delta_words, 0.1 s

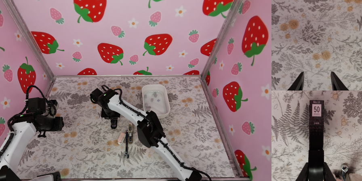R -137 817 478, 1 98 19, 100 -1 -1, 26. L -407 744 389, 0 91 41, 100 0 2, 49. Camera 885, 0 77 64, 100 0 0

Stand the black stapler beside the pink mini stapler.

R left 9 up 5 near 38 tipnear 1 cw 1 tipleft 2 close 2 L right 0 tipaway 0 open 1
